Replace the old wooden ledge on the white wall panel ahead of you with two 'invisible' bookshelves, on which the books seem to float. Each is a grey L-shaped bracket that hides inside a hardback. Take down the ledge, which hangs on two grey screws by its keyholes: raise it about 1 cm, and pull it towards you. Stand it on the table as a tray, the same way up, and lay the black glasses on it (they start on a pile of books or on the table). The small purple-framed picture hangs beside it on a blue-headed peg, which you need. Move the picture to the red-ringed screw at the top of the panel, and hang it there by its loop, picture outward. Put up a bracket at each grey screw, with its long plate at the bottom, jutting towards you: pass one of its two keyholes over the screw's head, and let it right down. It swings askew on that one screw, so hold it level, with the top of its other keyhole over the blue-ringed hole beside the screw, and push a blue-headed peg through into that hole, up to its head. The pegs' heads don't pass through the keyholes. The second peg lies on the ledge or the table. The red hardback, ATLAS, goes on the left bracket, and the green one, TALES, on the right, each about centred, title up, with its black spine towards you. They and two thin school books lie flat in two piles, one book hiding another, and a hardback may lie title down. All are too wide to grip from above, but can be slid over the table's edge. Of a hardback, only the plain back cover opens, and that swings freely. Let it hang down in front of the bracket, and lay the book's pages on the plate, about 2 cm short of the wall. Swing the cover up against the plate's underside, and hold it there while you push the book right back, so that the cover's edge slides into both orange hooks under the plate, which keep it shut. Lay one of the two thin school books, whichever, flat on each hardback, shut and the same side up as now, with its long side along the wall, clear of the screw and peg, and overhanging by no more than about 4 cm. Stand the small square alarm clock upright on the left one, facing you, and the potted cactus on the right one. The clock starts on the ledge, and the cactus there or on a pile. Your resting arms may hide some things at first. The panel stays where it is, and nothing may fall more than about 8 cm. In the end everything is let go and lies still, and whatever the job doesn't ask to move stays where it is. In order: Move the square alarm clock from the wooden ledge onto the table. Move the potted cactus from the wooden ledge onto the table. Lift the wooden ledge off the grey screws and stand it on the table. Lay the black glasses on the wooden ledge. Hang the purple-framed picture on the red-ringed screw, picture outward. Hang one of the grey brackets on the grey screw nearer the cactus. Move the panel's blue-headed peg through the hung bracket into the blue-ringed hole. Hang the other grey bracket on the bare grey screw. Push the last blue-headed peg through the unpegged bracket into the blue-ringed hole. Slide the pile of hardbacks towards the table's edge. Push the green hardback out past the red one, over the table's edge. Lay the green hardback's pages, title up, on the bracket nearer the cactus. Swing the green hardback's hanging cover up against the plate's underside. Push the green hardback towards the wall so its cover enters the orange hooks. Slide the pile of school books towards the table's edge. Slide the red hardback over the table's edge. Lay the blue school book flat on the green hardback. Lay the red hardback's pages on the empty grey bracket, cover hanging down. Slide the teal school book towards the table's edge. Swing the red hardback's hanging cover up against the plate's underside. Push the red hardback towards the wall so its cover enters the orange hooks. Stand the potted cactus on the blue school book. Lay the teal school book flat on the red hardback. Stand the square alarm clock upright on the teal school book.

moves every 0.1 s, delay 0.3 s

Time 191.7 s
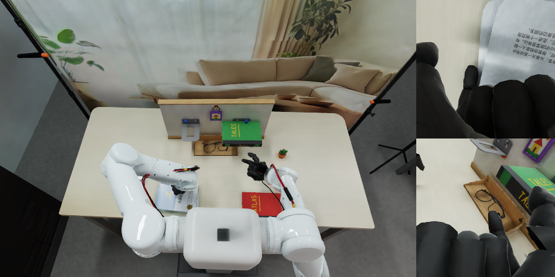C559 R542775385448487585534406506045e592758270 L466813373531563571452575454037e418704345

R501504498497495500500e524486511 L498503487
R501505498497496499500e527483512 L497503489
R501508496496495497500 L497503488e502496502
R500507497495495498500 L497503488e503495503
R500507498495495499500e520484515 L497503487
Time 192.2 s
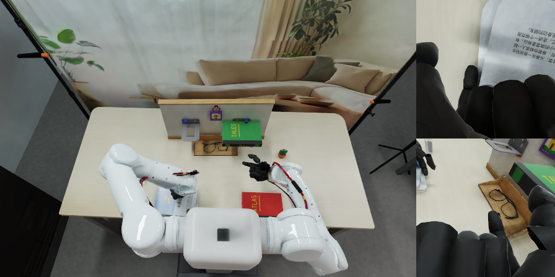C559 R542778382437494577532407519045e606752276 L465813368530563572452575454037e418704345

R501507499496496498500e523480517 L497503487498499500500
R502507498496496497500 L497503488
R500503498498497499500 L498503491
Re505495503 L498503493
Re504496502 L498503494
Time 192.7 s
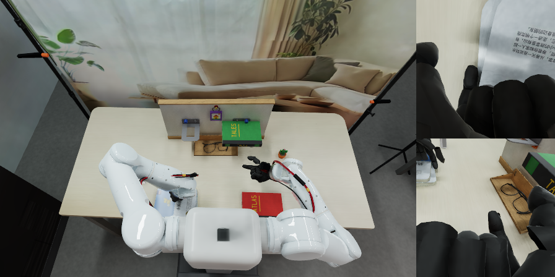C559 R542781381431502572528408529045e614746282 L464813365529563572453575454037e418703345

L499503494
L499503494
L499503494
L499503494
L499503494
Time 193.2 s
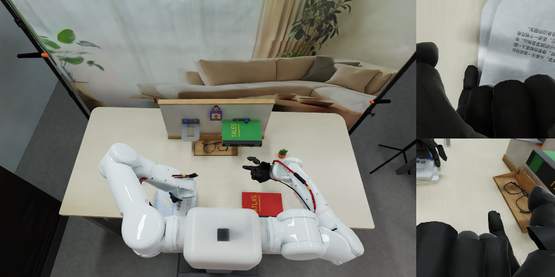C559 R542782381430503571527408530045e615744285 L464813365529563572453575454037e417702345

L499503494
L499503494
L499503494
L499503494
L499503494
R499510499494497497500 L498498498498505500500
R499520497487493493500 L497494501498510501500
R500520500486493491500e507487538 L496493499500509501500
R500519503486495489500e506485540 L499493496501507499500
R502516503486497487500 L500497490500504499500
R499511502487499487500 L500498488
R499503499490500485496 L499499486
